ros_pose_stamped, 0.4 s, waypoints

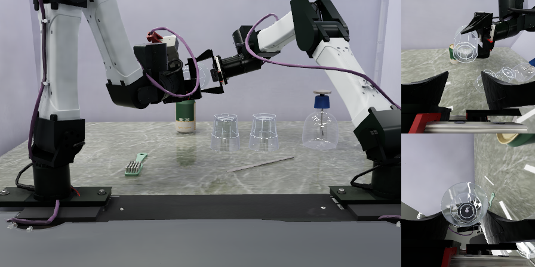R 455 54 189, 0 96 -26, -9 -26 -96, 76. L 370 83 162, 96 -28 5, -28 -95 14, 86. Camera -705 46 303, 97 -1 -23, -1 -100 0
right_pose: {position: {x: 0.4547, y: 0.0542, z: 0.1888}, orientation: {x: -0.794, y: 0.038, z: 0.027, w: 0.606}}
right_gripper: {position: 0.0755}
left_pose: {position: {x: 0.3702, y: 0.0826, z: 0.1622}, orientation: {x: 0.688, y: -0.047, z: 0.708, w: 0.152}}
left_gripper: {position: 0.0859}

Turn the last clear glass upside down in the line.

right_pose: {position: {x: 0.4607, y: 0.0562, z: 0.1768}, orientation: {x: -0.797, y: 0.047, z: 0.026, w: 0.602}}
right_gripper: {position: 0.0620}
left_pose: {position: {x: 0.3663, y: 0.0846, z: 0.1702}, orientation: {x: 0.681, y: -0.050, z: 0.713, w: 0.159}}
left_gripper: {position: 0.0864}
